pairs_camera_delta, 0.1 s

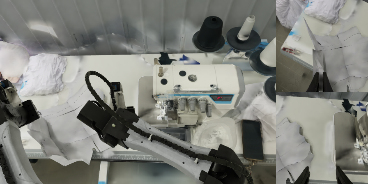R -52 66 737, 6 -21 98, 99 -8 -8, 46. L -368 73 728, -16 2 99, 90 -42 15, 9. Camera 866, -8 -50 -86

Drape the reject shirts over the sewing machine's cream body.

R: position x=-22 y=-6 z=+28 rotation rx=+2.5 ry=-0.1 rz=+1.0 grip=-1 | L: position x=-13 y=-35 z=-4 rotation rx=+6.2 ry=+2.5 rz=+9.3 grip=-9
